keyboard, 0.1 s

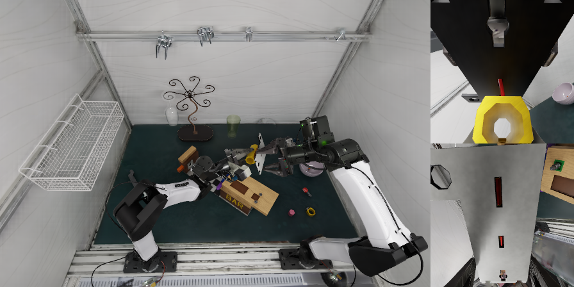R 166 523 372, -84 51 16, 39 80 -45, 60. L 143 568 428, 91 -29 30, 40 81 -42, 32. Camera 887, 1 76 65, 100 -1 0

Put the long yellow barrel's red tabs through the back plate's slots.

R> a2 f1 w1 x11 L> a1 x32
